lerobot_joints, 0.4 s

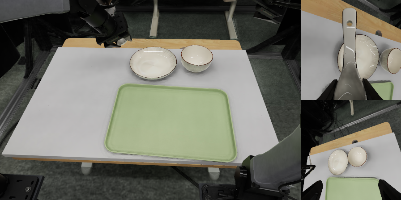R joints -8 82 89 -53 -20 15, 385 -301 299, 69 26 -68, -8 -90 -42, 91. L joints -32 117 102 -41 2 -47, 446 26 146, 45 -32 -83, 14 -89 42, 41. Camera -142 -105 562, 63 5 -78, 5 -100 -3
{"right_j1.pos": -7.9, "right_j2.pos": 81.7, "right_j3.pos": 88.7, "right_j4.pos": -53.1, "right_j5.pos": -19.9, "right_j6.pos": 14.6, "right_grip.pos": 99, "left_j1.pos": -32.4, "left_j2.pos": 116.5, "left_j3.pos": 102.1, "left_j4.pos": -40.8, "left_j5.pos": 2.3, "left_j6.pos": -47.3, "left_grip.pos": 45}

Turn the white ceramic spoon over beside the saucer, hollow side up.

{"right_j1.pos": -11.5, "right_j2.pos": 78.0, "right_j3.pos": 98.9, "right_j4.pos": -85.0, "right_j5.pos": -5.6, "right_j6.pos": -10.3, "right_grip.pos": 100, "left_j1.pos": -32.6, "left_j2.pos": 129.1, "left_j3.pos": 110.8, "left_j4.pos": -57.0, "left_j5.pos": -8.5, "left_j6.pos": -32.0, "left_grip.pos": 0}
